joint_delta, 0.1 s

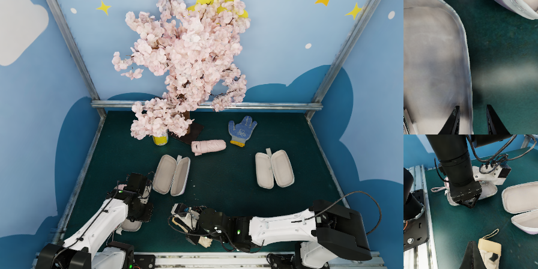R joints 82 91 41 23 9 4, 120 125 123, 34 82 -46, 93 -38 0, 0. L joints -11 63 29 -44 1 -2, 175 266 25, 17 -6 -98, -15 -99 3, 30. Camera -122 67 891, 63 -3 -78, -1 -100 3

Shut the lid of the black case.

L492496488543474487499
